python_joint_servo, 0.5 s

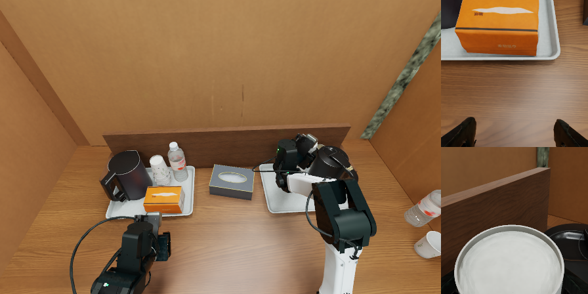R joints 9 118 71 36 57 14, 530 -318 202, 64 -76 -10, -76 -64 -8, 59. L joints -10 33 28 -41 -8 -7, 216 233 153, 71 1 -70, 1 -100 0, 54. Camera -43 31 820, 69 0 -73, -2 -100 -2
right.servo_j([0.152, 2.065, 1.231, 0.632, 0.994, 0.244])
right.gripper.move(0.059)
left.servo_j([-0.178, 0.575, 0.489, -0.707, -0.135, -0.129])
left.gripper.move(0.054)

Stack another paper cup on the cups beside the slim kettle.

right.servo_j([0.158, 2.079, 1.207, 0.639, 0.992, 0.237])
right.gripper.move(0.048)
